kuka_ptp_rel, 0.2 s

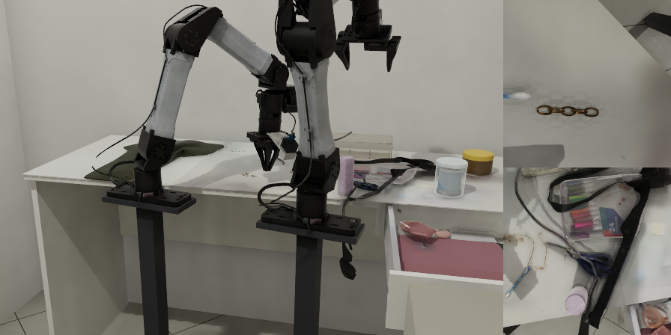R joints -13 76 97 -82 -6 -11, 279 -244 320, 49 1 -87, 0 -100 -1, 95. L joints -38 108 73 -58 0 89, 254 -1 50, -4 4 -100, -79 61 6, 9. Camera -960 -482 429, 88 38 -28, 40 -92 0

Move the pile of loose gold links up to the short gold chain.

L: PTP_REL {A1 -0.32, A2 0.65, A3 -0.31, A4 0.90, A5 -0.02, A6 0.40}
L: GRIP(6.6)
